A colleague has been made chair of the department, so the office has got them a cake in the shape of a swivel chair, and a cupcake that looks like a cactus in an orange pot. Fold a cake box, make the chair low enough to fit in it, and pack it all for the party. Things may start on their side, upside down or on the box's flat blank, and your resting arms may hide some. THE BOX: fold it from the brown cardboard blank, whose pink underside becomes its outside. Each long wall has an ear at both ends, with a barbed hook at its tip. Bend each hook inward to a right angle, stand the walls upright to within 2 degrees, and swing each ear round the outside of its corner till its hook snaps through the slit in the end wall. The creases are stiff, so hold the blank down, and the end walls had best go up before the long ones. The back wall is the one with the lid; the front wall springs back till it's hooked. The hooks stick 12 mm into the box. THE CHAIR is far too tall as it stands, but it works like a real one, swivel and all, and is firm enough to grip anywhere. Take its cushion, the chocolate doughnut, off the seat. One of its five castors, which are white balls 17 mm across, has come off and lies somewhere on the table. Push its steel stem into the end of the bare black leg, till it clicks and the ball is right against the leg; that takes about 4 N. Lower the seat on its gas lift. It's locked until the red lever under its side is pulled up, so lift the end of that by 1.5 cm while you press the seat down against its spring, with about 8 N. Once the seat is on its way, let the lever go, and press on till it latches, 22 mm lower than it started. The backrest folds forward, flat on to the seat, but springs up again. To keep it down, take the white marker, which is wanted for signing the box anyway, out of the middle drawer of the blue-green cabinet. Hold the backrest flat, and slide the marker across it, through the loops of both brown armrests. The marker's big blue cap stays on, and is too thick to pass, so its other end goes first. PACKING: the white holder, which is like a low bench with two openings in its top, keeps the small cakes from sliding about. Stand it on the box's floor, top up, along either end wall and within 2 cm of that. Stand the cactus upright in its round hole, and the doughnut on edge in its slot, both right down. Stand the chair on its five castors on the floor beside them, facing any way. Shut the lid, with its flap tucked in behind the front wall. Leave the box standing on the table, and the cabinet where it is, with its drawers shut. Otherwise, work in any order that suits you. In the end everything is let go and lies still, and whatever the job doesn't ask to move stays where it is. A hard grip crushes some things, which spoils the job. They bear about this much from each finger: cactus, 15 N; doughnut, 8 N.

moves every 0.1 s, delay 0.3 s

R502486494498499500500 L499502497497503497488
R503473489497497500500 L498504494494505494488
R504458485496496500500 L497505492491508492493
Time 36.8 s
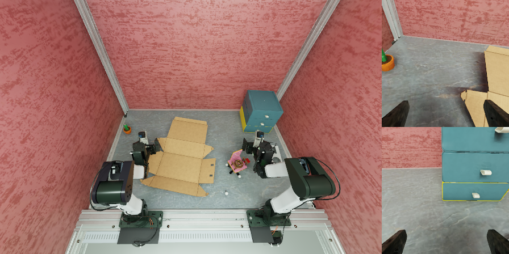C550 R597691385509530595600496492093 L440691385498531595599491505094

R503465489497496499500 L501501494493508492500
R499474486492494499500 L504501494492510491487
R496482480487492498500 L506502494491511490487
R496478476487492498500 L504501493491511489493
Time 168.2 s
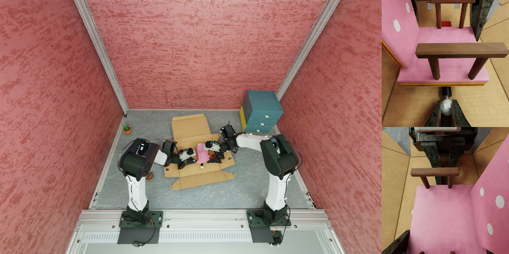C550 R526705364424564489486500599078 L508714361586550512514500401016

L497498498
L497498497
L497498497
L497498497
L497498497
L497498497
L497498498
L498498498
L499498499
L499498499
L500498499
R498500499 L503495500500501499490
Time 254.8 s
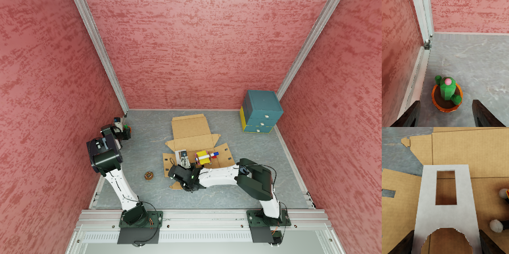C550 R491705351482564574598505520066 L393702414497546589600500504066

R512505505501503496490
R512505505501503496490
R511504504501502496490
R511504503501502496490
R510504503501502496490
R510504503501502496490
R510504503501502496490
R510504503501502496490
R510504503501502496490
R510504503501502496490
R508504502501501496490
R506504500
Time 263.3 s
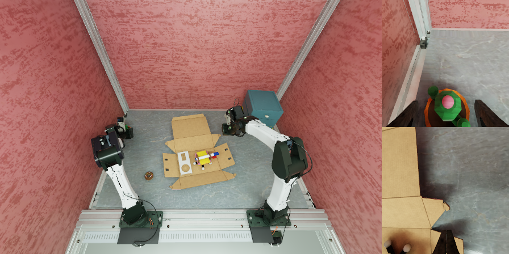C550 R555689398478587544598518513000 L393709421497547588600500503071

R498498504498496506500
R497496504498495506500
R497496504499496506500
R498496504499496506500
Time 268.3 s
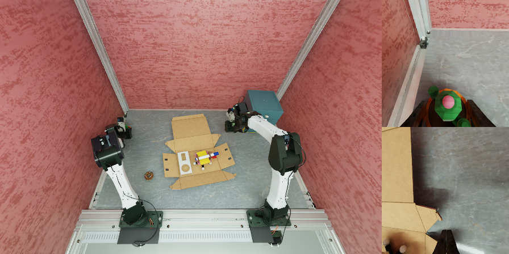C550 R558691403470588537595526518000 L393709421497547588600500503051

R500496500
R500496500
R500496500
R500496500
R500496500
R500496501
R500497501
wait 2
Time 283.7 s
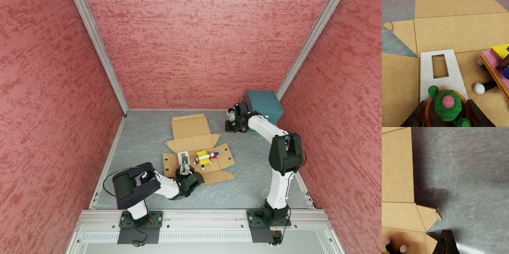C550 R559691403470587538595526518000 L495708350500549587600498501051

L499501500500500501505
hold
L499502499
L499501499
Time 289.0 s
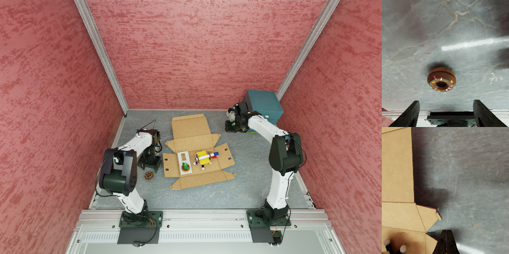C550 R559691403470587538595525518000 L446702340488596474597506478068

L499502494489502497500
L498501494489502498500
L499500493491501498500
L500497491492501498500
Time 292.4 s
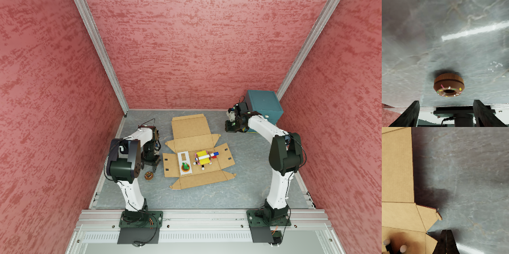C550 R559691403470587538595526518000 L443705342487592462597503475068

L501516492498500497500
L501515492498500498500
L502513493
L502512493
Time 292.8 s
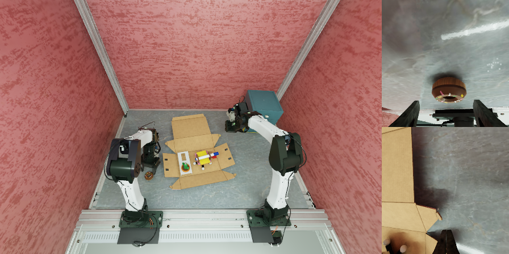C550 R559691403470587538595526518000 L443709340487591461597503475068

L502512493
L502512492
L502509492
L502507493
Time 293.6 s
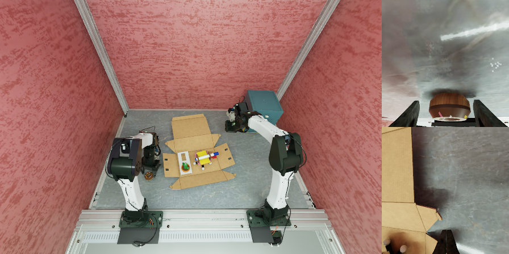C550 R559691403470587538595525518000 L443714339488591461597503475068

L502502493497500498500
L502502492497500498500
L502502493497500498500
L502502492497500498500
L502502493497500498500
L502502493497500498500
L502502493497500498500
L502502493497499498500
L502502493497499498500
L502502493498499498500
L502502493
L503502493
L503501494
L503500495
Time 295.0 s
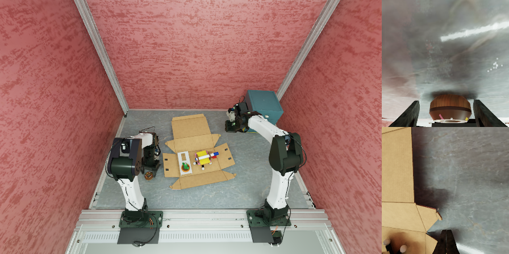C550 R559691403470587538595525518000 L442714339488591461597502475068

L503500495
L503500495
L503500495
L503500495
L503500496
L502500498
L502499499
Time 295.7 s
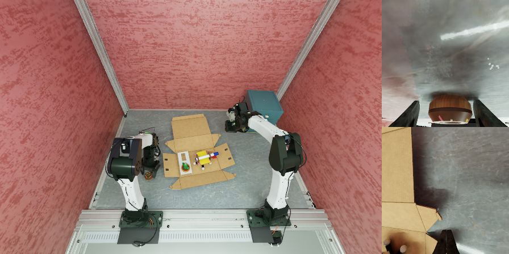C550 R559691403470587538595525518000 L442715338488591460597502475068

hold
hold
hold
L500499500500500500488
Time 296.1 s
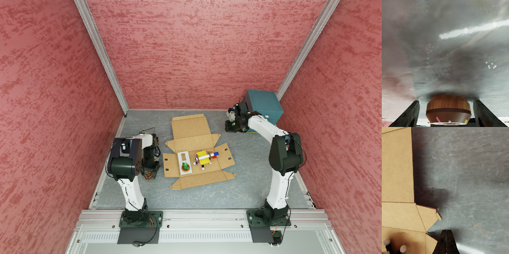C550 R559691403470587538595525518000 L443715337489591459597501475068

L500499500500500500488
L500499500500501500493
hold
hold
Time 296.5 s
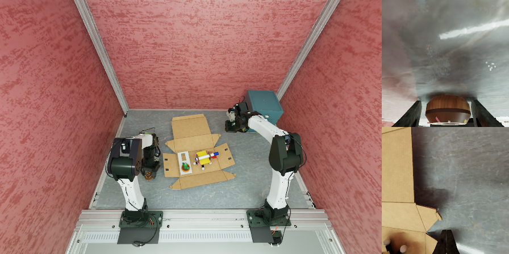C550 R559691403470587538595525518000 L443715337489591459597501476060

hold
L500499500500500500492
L500499500500500500492
L500499500500500500495
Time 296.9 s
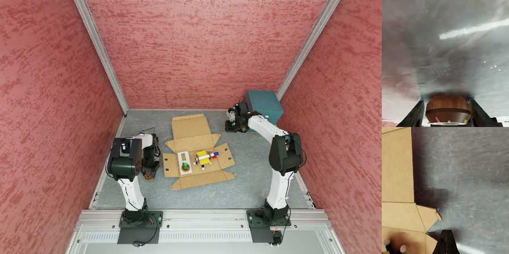C550 R559690403470587538595525518000 L443715337489591459597501475057

hold
hold
hold
hold
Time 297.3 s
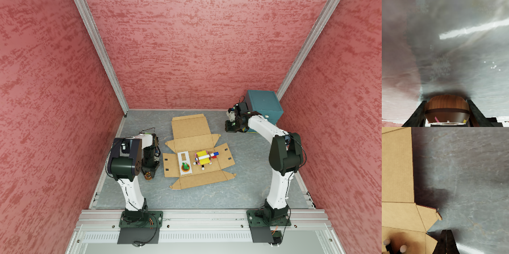C550 R559690403470587538595526518000 L443715337489591459597501475049

hold
hold
hold
L500499500500500500507
L500499500500500500507
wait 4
L500499501500500500492
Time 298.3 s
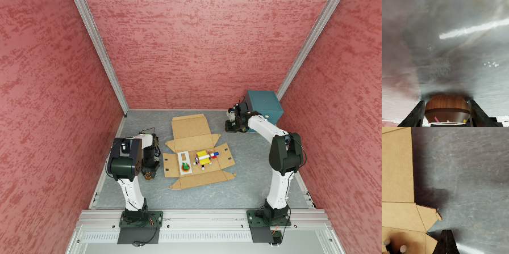C550 R559690403470587538595526518000 L443715337489591459597501475055

L500499501500500500492
L500500501500500500495
hold
hold
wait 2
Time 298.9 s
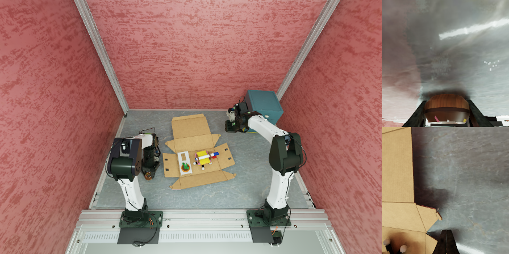C550 R559690403470587538595526518000 L443715337489590459597501475049

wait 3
L501488501
L501477501501500499500
L506470503504503496500
L511466505507505493500
L518469506509509489500
L523472509511511486500
L527474511513513484500
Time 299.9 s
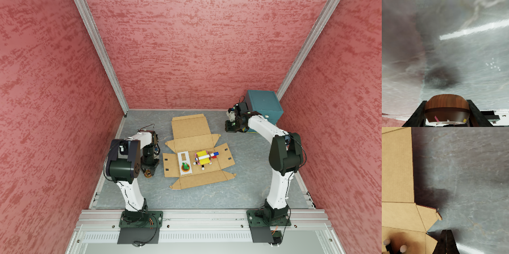C550 R559690403470587538595526518000 L443709339490592462597500474049

L529474513514514482500
L525479513513512484500
L523483512511511486500
L520488511510510487500
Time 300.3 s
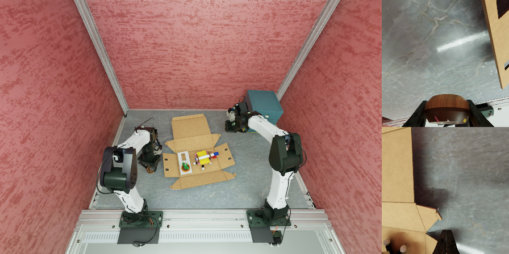C550 R559690403470587538595526518000 L449700342499597474593492465049

L520489512510509488500
L523487516514511486500
L527486520517512483500
L529487522519513481500
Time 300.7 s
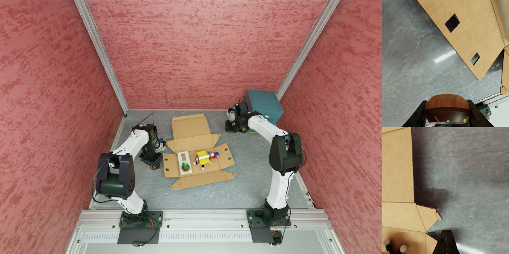C550 R559690403470587538595526518000 L454695343509598482588484455049

L530490522519513481500
L530494522519514481500
L530497521519514481500
L530498522520515480500
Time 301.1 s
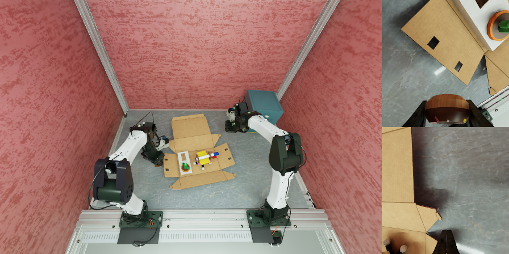C550 R559690403470587538595526518000 L459691347521597493580479444049

L531498523521515479500
L531497524522515479500
L532497524522515479500
L532496525523515478500
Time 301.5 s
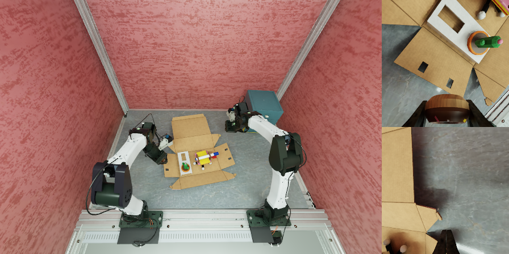C550 R559690403470587538595526518000 L466691350536593502569475432049

L532496525524515478500
L532496526524515477500
L532497526524515477500
L533499526523515477500
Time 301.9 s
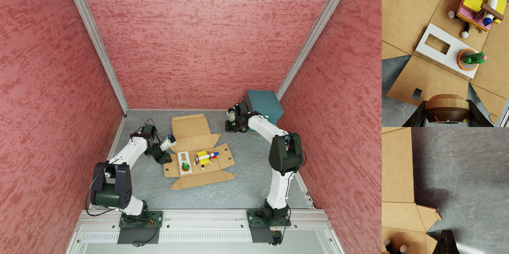C550 R559690403470587538595526518000 L472692353551586508557474422049

L533502524523516477500
L532501523523516478500
L532499522524516477500
L530500520523515479500
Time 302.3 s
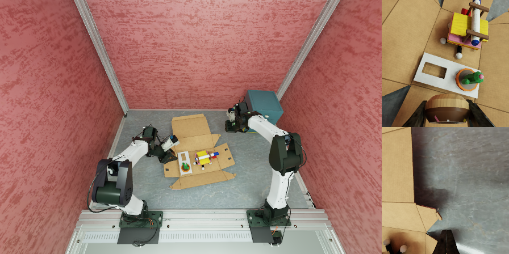C550 R559690403470587538595526518000 L480693358567573515542479412049

L529501517522514480500
L522498512517511485500
L516500509514508488500
L512501506512507491500
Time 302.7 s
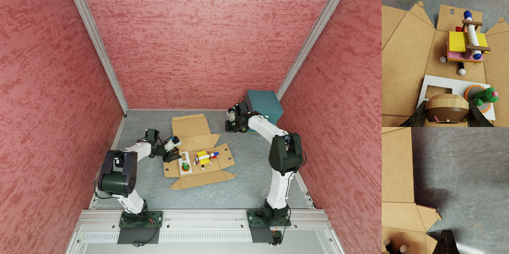C550 R559690403470587538595525518000 L487697364581556516527488405049

L511506503509506492500
L509509501507505494500
L508508500506504495500
L507507500505504495500
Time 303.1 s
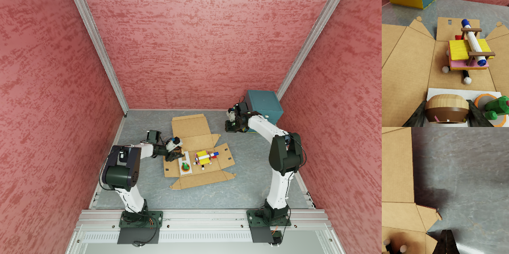C550 R559690403470587538595526518000 L491698367586548517522495403049

L507507499505504495500
L507508499504504496500
L506506498504503496500
L506503498504503496500
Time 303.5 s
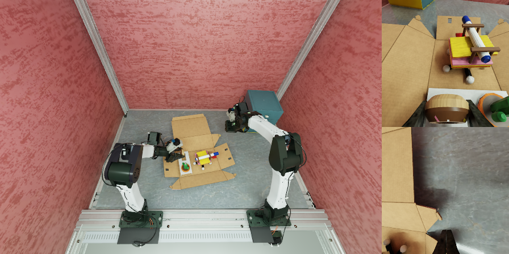C550 R559690403470587538595526518000 L491701367587546517521496402049

L506501498504503496500
L506500498503503496500
L506500498503503496500
L506500497503503496500
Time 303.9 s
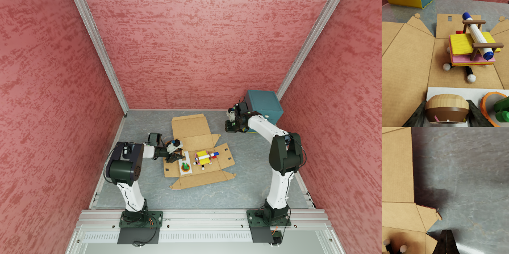C550 R559690403470587538595526518000 L491703367587546517520497402049

L506501497503503496500
L506501497502503496500
L506501497502503496500
L506500497502503496500
L506500497502503496500
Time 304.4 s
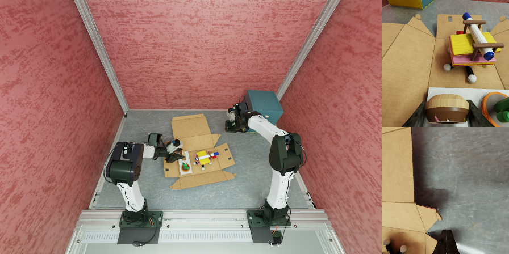C550 R559690403470587538595526517000 L491703367587545517520498402049

L506500497502503496500
L506501497502503496500
L506501497502503496500
L505500498502503497500
L504500498502502497500
L504500499502502497500
L504500499502502498500
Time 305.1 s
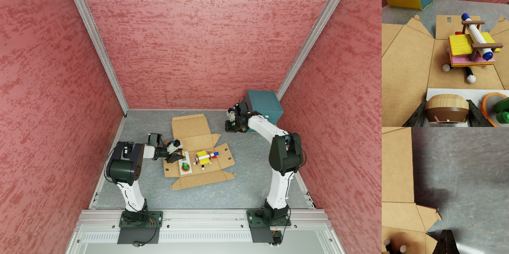C550 R559690403470587538595526517000 L492703367588544517520498402049

L504500498502502498500
L504500498502502498500
L504500498502502498500
L504500499502502498500
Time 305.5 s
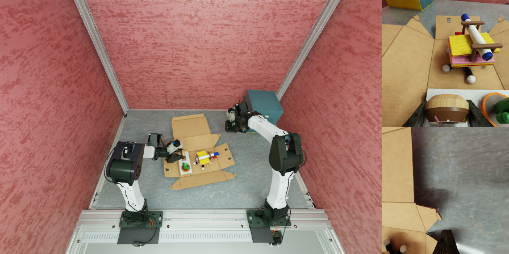C550 R559690403470587538595526517000 L492703367588544516519498402049

L503500499502502498500
L503500499501502498500
L502500499
L502500499
L502501500
L502503500
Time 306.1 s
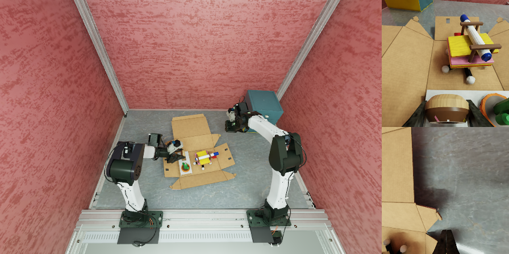C550 R559690403470587538595526517000 L492703367589544516519498402049

L501504500
L501503501
L501501501503501498500
L501500502503501498500
L501500501503501498500
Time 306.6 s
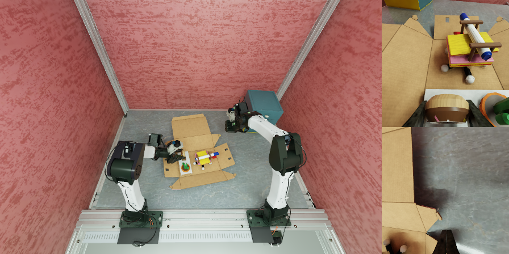C550 R559690403470587538595526517000 L492704367589544515518497402049

hold
hold
hold
L501504500
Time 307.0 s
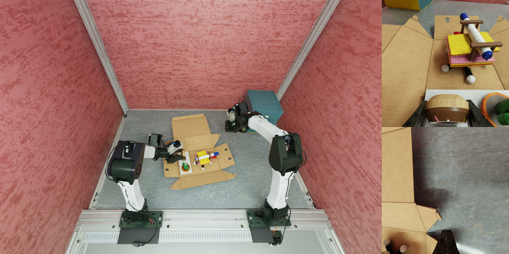C550 R559690403470587538595526517000 L492704367589543516518498402049

L501507500
L501508501
L501507501
L501507502
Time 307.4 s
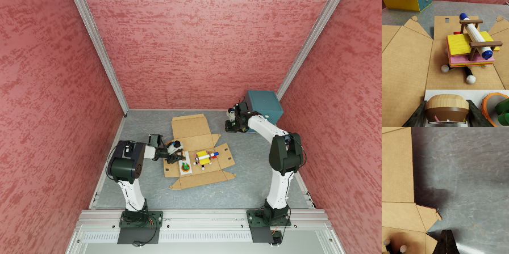C550 R559690403470587538595526517000 L493705367589543515518499402049

L501507501
L501505501
L501503500
hold
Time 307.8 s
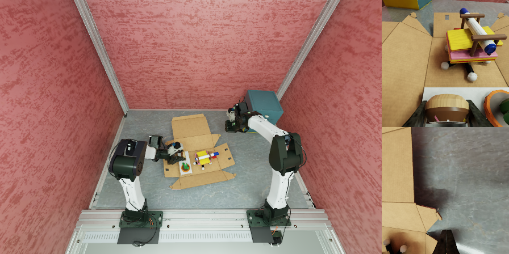C550 R559690403470587538595526517000 L493707367589542515518499402049

hold
hold
hold
L501501500
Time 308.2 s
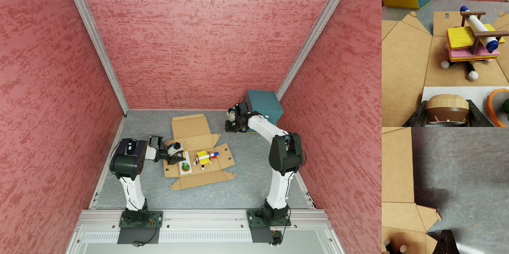C550 R559690403470587538595526517000 L493708367589542516517499402049

L501502500
L500502500499500500508
L500502500499500500508
L500501500499500500505
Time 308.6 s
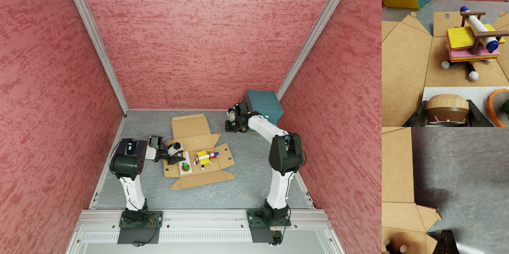C550 R559690403470587538595526517000 L493708367590542516517500402049

hold
hold
hold
L500501500499500500510
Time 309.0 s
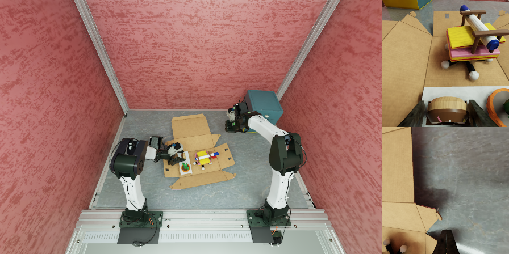C550 R559690403470587538595526517000 L493708367590542516517500402056

L500500500499500500510
L500500500500500500505
hold
hold
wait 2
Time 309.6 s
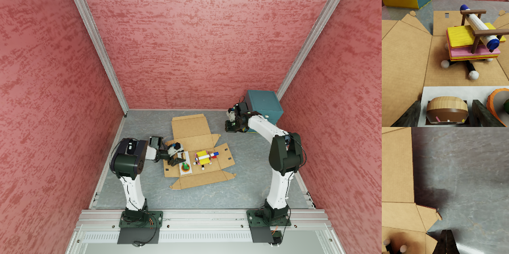C550 R559690403470587538595526517000 L493709367589542516517500402065

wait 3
R501515500 L494491499
R501530500 L489483499
R501534500 L488480499
R501532502 L484471501501499500500
R500528506 L483465501
R499521506 L481469503499494501492
R500517504 L482475505496489502492
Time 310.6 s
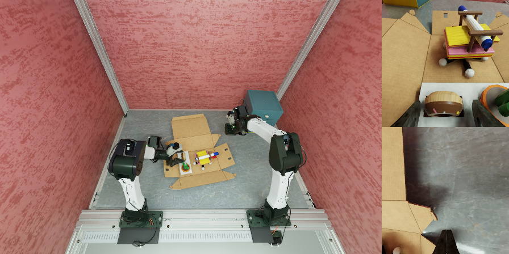C550 R559697402470588537595525517000 L491707366589542515517497402065

R500512503 L483486507491484503485
R500510502 L482494509487479504489
R501511501 L479499512486475505484
R501511500 L477499516486473505489
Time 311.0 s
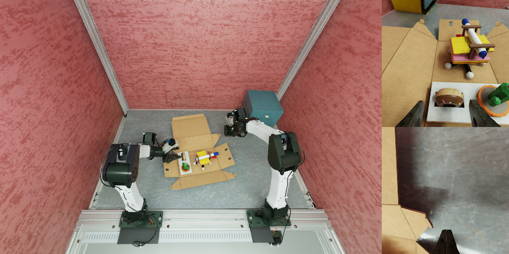C550 R559700403469587539595525518000 L486699367589542519523497403056

R501511499 L477497520488472506485
R501509499 L477496521488472506490
R501509499 L477497520488472506487
R501508500 L477497518488472506492
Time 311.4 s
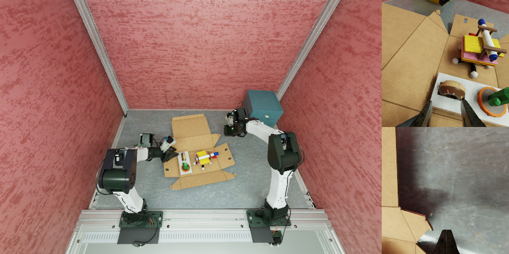C550 R559700403469587539595526518000 L482699368583548529541483410035

R501509500 L477497518489471506489
R501508499 L476497517489471506492
R501508499 L476497517488471506491
R501508500 L477497516488471506495
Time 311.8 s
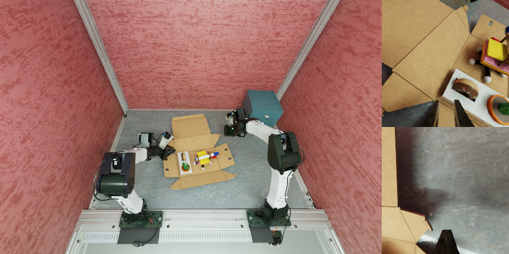C550 R559701403469587539595526518000 L477699372572557540561474425019

R501508499 L477495517488472506500
R501508499 L476490519490472506500
R501508499 L475488520490471506500
R501508500 L474490518490471506500
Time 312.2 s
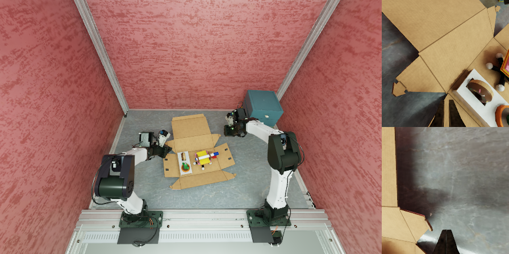C550 R559701403469587539595526518000 L472701375559566546578468447008

R501508499 L475491517489470507492
R501508499 L474493516489470507492
R501506499 L474495515488471507500
R501505500 L473499513487471507500
